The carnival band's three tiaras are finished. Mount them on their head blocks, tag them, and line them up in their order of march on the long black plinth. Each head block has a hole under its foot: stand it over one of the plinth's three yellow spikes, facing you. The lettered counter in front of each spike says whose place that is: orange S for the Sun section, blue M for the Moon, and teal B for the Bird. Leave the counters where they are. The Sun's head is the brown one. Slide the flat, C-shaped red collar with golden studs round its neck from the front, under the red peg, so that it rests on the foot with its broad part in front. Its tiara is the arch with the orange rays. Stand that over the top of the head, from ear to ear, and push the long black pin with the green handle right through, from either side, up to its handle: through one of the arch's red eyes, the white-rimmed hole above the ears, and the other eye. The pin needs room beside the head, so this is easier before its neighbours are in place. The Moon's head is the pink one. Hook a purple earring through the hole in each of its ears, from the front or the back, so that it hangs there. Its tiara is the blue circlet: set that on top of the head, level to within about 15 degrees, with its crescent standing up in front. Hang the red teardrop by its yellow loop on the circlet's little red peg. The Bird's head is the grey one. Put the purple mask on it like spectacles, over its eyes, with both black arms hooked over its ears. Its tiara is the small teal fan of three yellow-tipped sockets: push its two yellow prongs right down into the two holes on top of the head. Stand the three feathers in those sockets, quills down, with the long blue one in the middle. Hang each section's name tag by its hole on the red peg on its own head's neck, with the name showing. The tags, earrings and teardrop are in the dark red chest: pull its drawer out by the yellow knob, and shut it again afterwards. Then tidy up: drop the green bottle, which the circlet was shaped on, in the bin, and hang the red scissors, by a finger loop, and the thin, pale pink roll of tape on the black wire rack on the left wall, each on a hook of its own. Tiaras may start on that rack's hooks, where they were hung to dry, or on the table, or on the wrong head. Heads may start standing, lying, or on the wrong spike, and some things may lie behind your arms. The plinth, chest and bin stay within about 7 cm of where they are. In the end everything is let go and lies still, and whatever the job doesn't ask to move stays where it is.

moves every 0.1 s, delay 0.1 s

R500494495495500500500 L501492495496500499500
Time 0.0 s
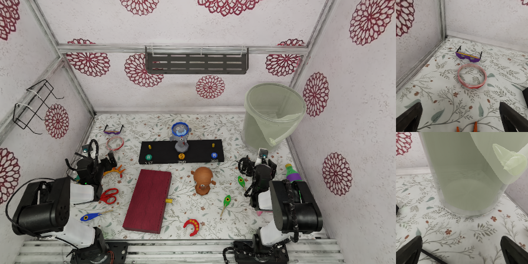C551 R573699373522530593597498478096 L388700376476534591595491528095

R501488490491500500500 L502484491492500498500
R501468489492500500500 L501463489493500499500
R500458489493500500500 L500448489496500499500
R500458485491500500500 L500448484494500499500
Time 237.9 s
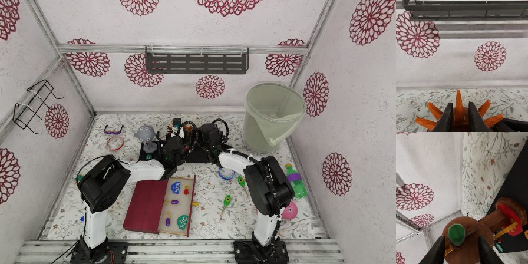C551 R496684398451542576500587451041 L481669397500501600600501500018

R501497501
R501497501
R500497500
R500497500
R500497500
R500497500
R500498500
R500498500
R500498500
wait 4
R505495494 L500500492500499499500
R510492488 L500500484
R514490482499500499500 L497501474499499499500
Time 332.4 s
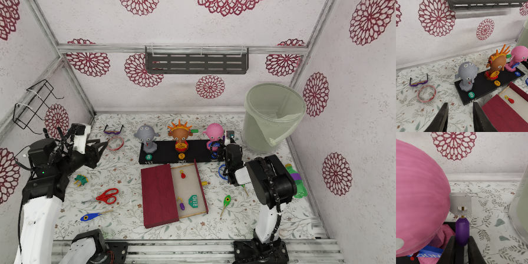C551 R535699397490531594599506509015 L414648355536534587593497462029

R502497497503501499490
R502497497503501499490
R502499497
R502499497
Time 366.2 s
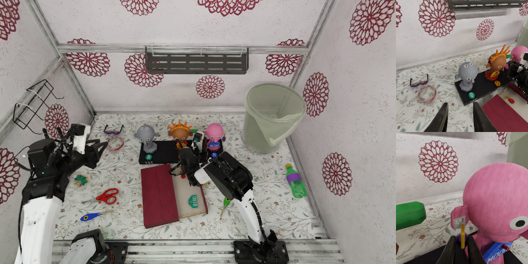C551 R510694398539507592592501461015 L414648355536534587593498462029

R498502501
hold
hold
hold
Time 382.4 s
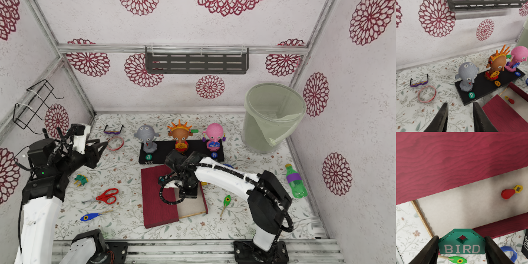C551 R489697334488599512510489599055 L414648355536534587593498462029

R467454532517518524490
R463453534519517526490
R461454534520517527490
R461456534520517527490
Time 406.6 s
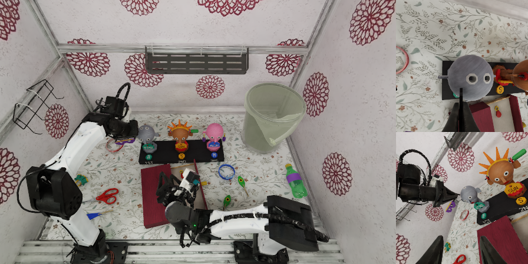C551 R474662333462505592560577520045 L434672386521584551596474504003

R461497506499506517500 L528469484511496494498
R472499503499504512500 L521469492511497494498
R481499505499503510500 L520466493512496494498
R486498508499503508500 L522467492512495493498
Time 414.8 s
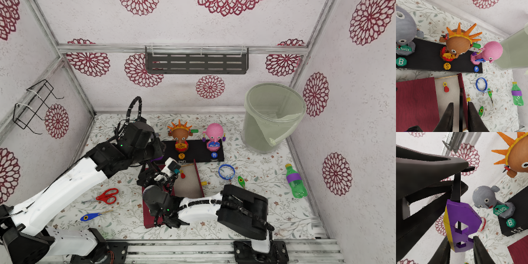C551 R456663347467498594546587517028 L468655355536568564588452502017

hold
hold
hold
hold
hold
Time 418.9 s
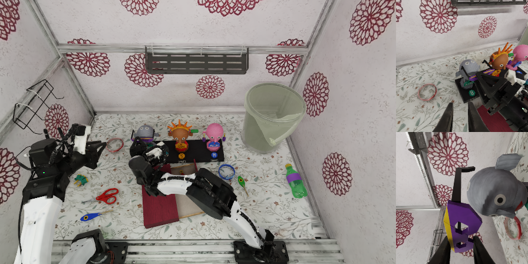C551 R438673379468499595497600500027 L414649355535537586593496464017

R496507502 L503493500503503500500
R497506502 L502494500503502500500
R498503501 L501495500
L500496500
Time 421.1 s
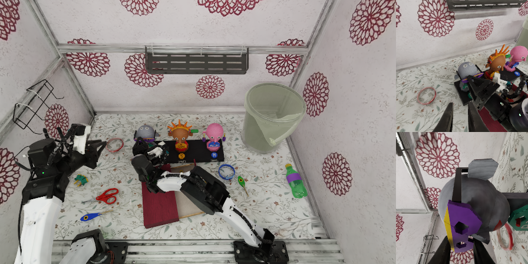C551 R437684386469500595499600499027 L415648355537534587592498462017

R500503500
R500502500
R501502500
R501502500
R501502500
R501503500
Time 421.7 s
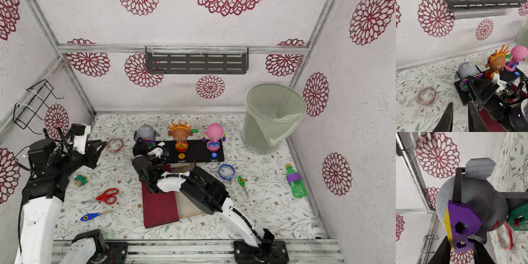C551 R437684386469499595498600500027 L415648355537534587592498462017

R501503500
R501503500
R501503500
R501503500
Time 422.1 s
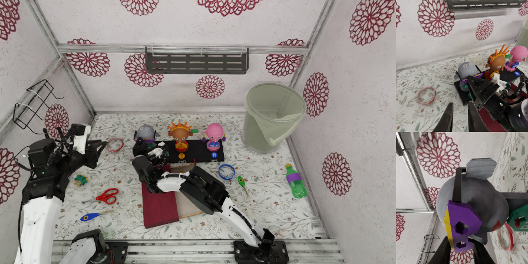C551 R437684386469499595498600501027 L415648355537534587592498462017

R501503500
R501503500
R500503500
R500503500
R500502500500500498526
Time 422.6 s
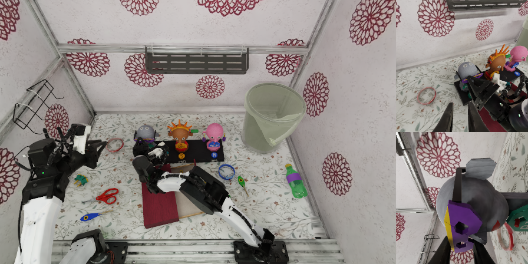C551 R437684386469499595498600501027 L415648355537534587592498462017

R500502500500500498526
R500502500500500499518
hold
hold
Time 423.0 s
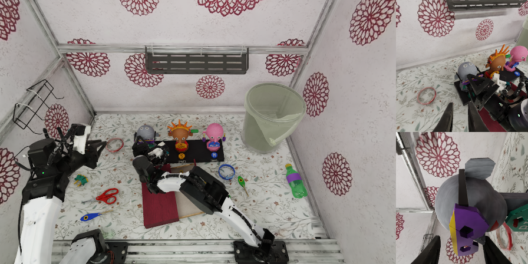C551 R437684386468499595499600501052 L415648355537534587592498462017

hold
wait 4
R503498491 L498510490493501503500
R505498483500501501500 L496521480485502507500
R507495474 L491529474480503510500
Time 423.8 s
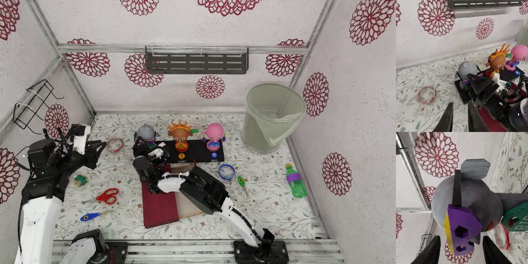C551 R438688386468501595502600499052 L413649353535538585593498462017

R508482469502501503500 L489534472477504511500
R517480465503500496500 L486539475475504511500
R524476464504499492500 L486540477475504510500
R525473470505499491500 L488536481479504509500
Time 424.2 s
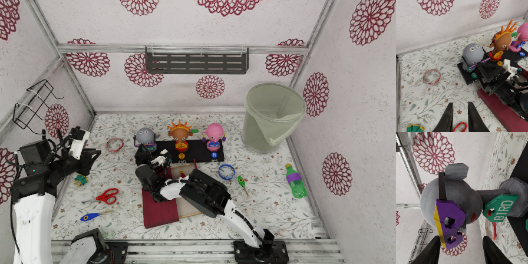C551 R443691376467504594509600499052 L408655347531557576592501461017

R528465475506498492500 L488533483480503508510
R531459478507497492500 L487529484482503508510
R534459478507497491500 L485526487483503508505
R534459481507495490500 L483528489481502508510
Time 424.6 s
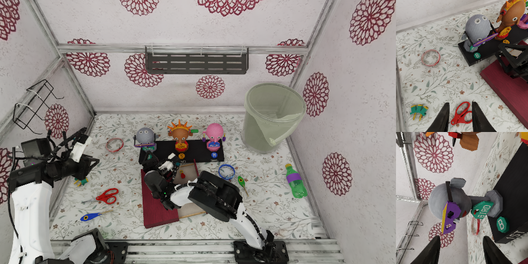C551 R454688368465508593525597501052 L403663344527571565592502460026

R535462483507494489500 L482529490480502509510
R533466485506494489500 L483527491481502508506
R536468490506495488500 L481527491481502508520
R536470492506495486500 L481527491481502508520
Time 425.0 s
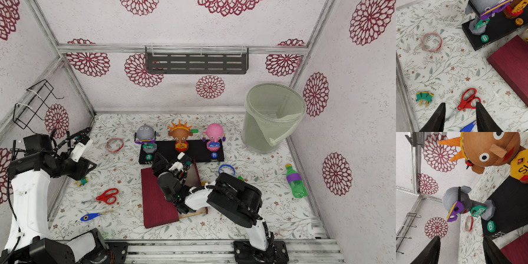C551 R466681363462509592538592507052 L397670344521582553591503459046

R536475493505495485500 L481526492481502508510
R537476494504494484500 L481527494481502508510
R538478494504493483500 L481527495480502508510
R537480494503493483500 L481526496481502507506
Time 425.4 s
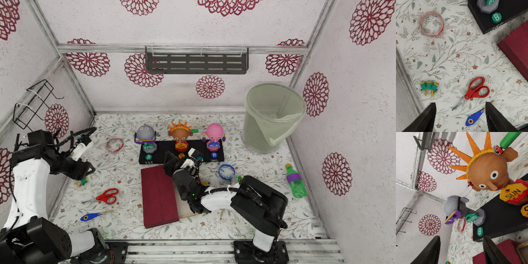C551 R479675362460513591552584512052 L391676345514591539590504457065

R537482494503493483500 L481526496480502507514
R537484494503493482500 L481526496480502508514
R537487494503493482500 L481525497480502507507
R537486494503492482500 L481526498479502507500
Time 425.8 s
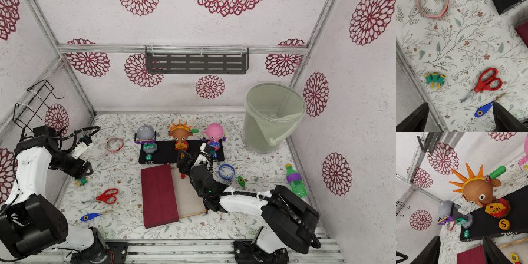C551 R493670362459517589565574516052 L383683348507597525590505456079

R537486493502491482500 L482527498479502507500
R536487493502491483500 L483527498479502507500
R535487491502491483500 L483528498478502507500
R534489490502491482500 L482529500478502508500
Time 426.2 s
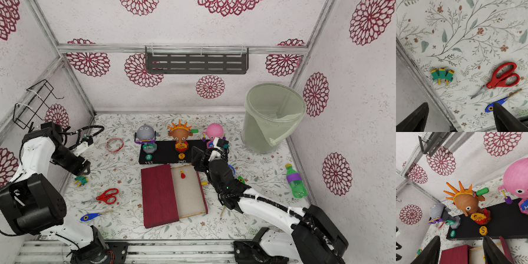C551 R507664362458520588575562522052 L376690352500599510589505455079

R533491490501491482500 L483529500478502507500
R534489490502490483500 L484531499478502507500
R534487490502490483500 L484532499478502507500
R531482490503489484500 L485531499479502506500
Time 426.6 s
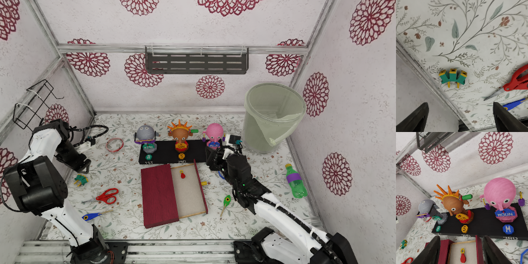C551 R521662361458527587584548525052 L369698358492600496588506453079

R529476489505489485500 L489528497480501505500
R529473489506488485500 L493524495482501503500
R527474489506489486500 L497520492484501502500
R527475488507489485500 L501514488487500501500
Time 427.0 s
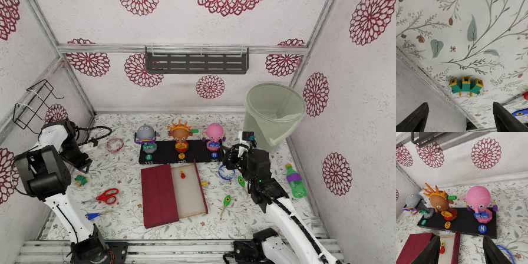C551 R535658361460531586589533530052 L364706362487598487587505451079

R526475487507488484500 L504509485488500500500
R524476487507489485500 L506505484490500499500
R520475488507490486500 L506504484490500499500
R514477488506490488500 L507505484490500499500
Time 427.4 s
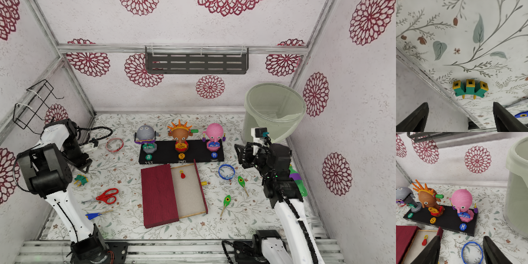C551 R546653360461534586592518534052 L364707362486598485587506451079

R512479489506492489500 L507505484490500499500
R509481491505493491500 L507505485491500498500
R504485492504494494500 L505504488493500498500
R503486494503495496500 L503502492496500499500
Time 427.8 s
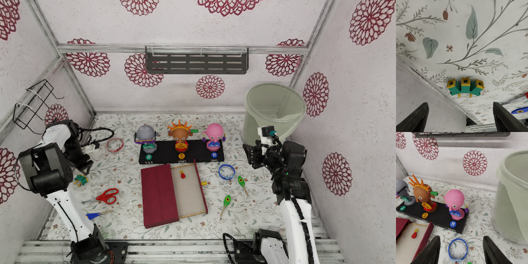C551 R552649358462535585592507538052 L365708360486597479587502451079

R502485495503496497500 L501500495
R503484497504498498500 L500500498
R503484497504499498500
R503485497504499499500
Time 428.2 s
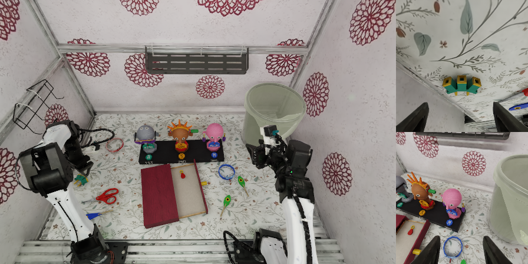C551 R554649358462536585592504539052 L365708359487596477587501451079

R504483497504499499500
R502483497504499499500
R498484497503499500500
R496487497503498501500
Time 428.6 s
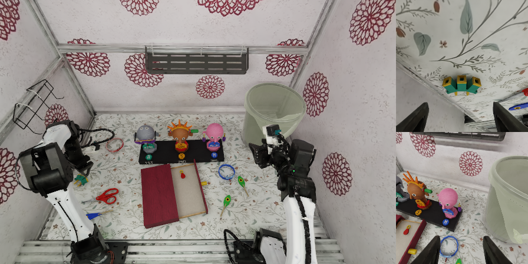C551 R556648358464536586592501538052 L365708359487596477587501451079

R496487497503498501500
R496487497503498501500
R496487497503499501500
R497489497
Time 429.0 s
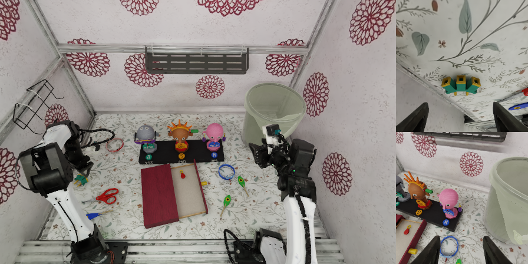C551 R556647358463535586592501539052 L365708358487596477587500451079

R497492497
R498495498
R499497499
hold
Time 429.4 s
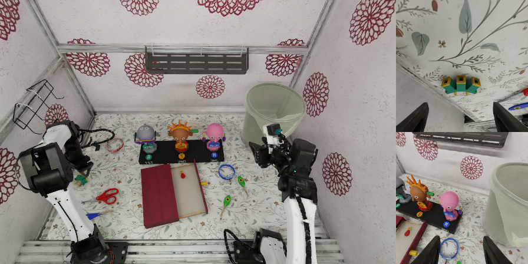C551 R556645357463533587592500539052 L365708358487596477587500451079

hold
hold
hold
L498510500
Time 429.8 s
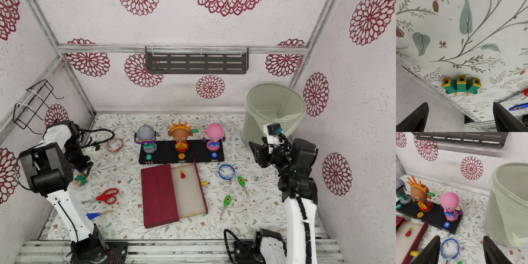C551 R555645357463533587592501539052 L365708359487596477587501451079

L497517499502500500500
L496522499
L495520500
L494515502
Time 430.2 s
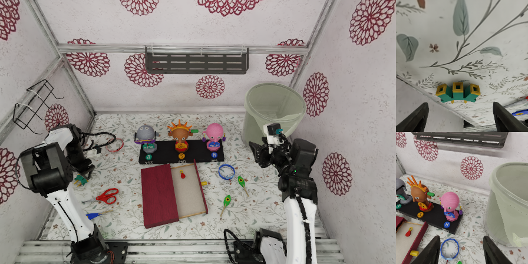C551 R555645357463533587592501539052 L366714357487596477587500451079

L495513501
L496511500
L497509500500500500500
L497509499
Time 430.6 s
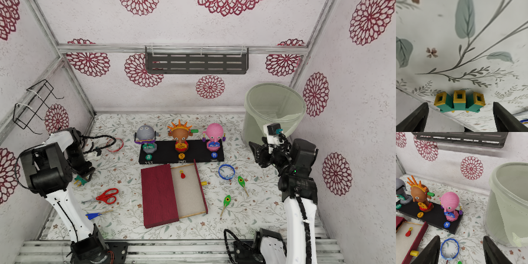C551 R555645357463533587592501539052 L365717357486597478587501451079

L498510497
L498512495
L498509496
L498506499
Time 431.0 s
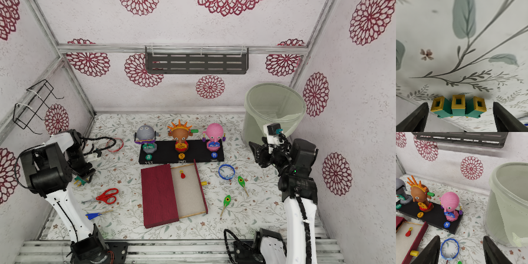C551 R555645357463533587592501539052 L365719356487597478587501451079

L498504500
L498503500
L498503499
L499503499
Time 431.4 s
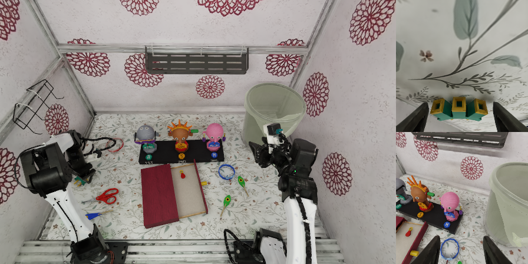C551 R555645357463533587592501539052 L365719356486597479587501451079

L499503499
L499503499
L499503499
L499503499
hold
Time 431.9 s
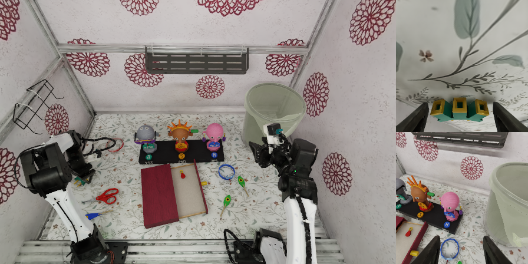C551 R555645357463533587592501539052 L364720356487597478587501451079

hold
hold
hold
L500499500499499500475
L500499500499499500475
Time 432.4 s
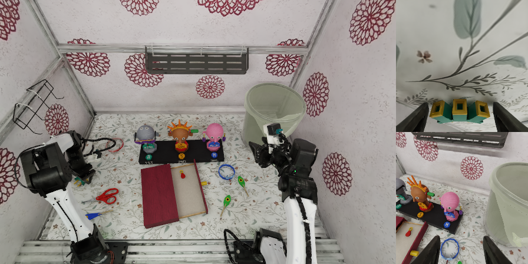C551 R555645357463533587592501539052 L364720355487597478587501451068

L500499501499499500487
L501499501500500500490
L501499500500500500490
L501499500500500500490
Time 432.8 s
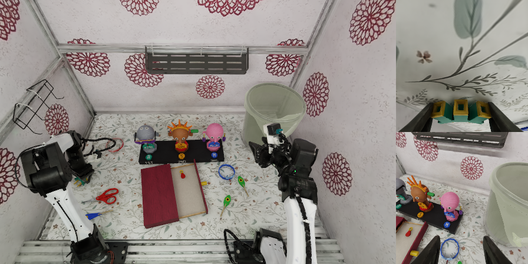C551 R555645357463533587592501539052 L364720355487596477587500451065

L500499501
L500499501
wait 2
L502485500
L503471499499500499490
L508456497504498498490
L512446495509497497490
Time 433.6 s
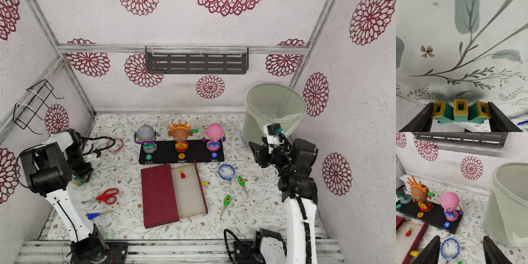C551 R555645357463533587592501539052 L364716356487596476587499451065

L524439492517495496490
L533435492523494494490
L541443494526493493490
L545452499526493491490
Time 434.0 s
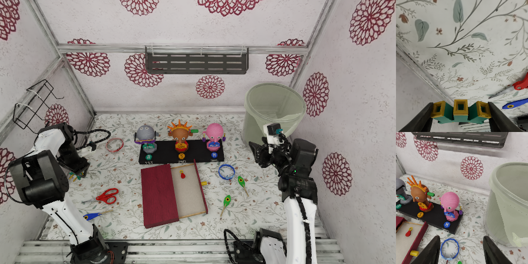C551 R555645357463533587592501539052 L370697352489599493590507456065

L548462506527493491490
L548466512528492491490
L549467518529492491490
L548465524531491491490
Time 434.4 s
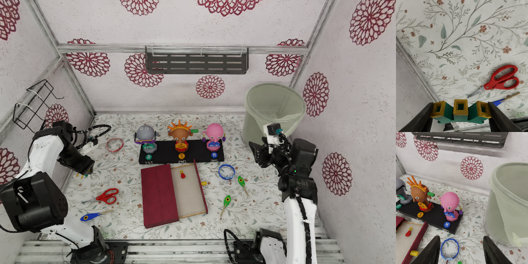C551 R555645357463533587592501539052 L384688351495599514593509464065

L545467527531491491490
L542468529530491491490
L532472527525492493490
L531471529526493493490
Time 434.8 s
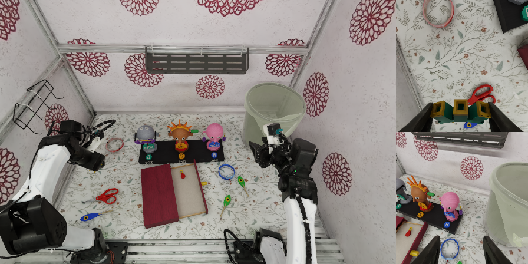C551 R555645357463533587592501539052 L397681355499594535595511472065

L532470531527493493490
L529471528525494494490
L529466531527493495490
L528463534528492495490
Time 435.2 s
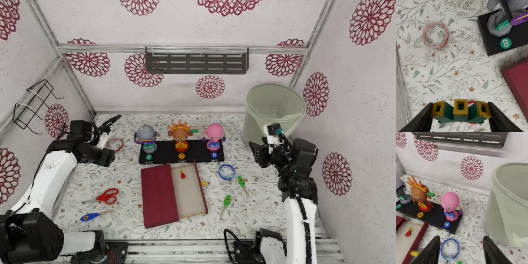C551 R555645357463533587592501539052 L407677361502587549597510478065

L526465532527493495490
L526462534528492494490
L526460536530491494490
L525460535529492494490
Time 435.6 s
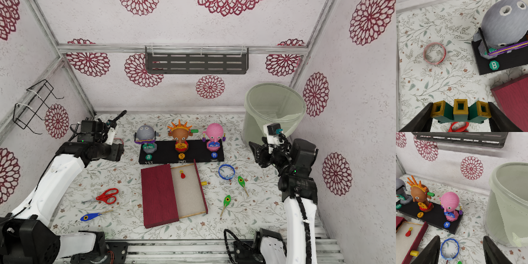C551 R555645357463533587592501539052 L417673367501578562598510484065

L525458537530492493490
L525456539531492493490
L523458537529493493490
L525462540529493493490
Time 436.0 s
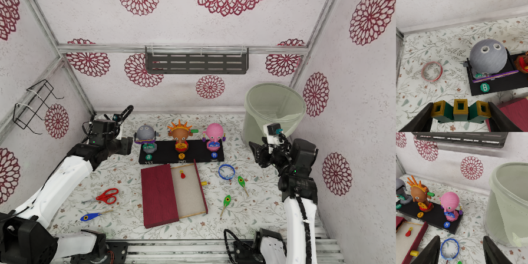C551 R555645357463533587592501539052 L426668375501565576599509491065

L524464542530492492490
L522465538528493492490
L520467536528493492490
L515467533527493492490
